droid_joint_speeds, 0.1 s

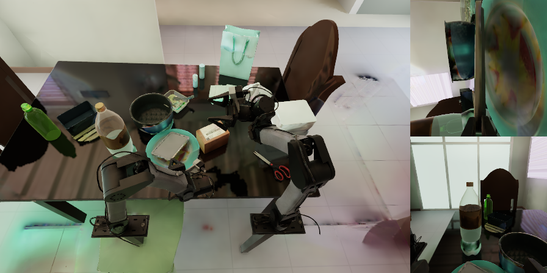R joints 17 95 55 61 -70 20, 331 -44 316, 4 99 14, 100 -4 -1, 92. L joints -71 106 49 -37 -75 -5, 245 113 78, 91 33 -25, -24 -8 -97, 8. Camera -193 4 897, 57 -3 -82, -2 -100 2

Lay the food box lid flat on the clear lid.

[0.00, 0.00, 0.00, 0.00, 0.00, 0.00, 0.01, 0.00, -0.01, -0.01, -0.01, 0.00, 0.00, 1.00]
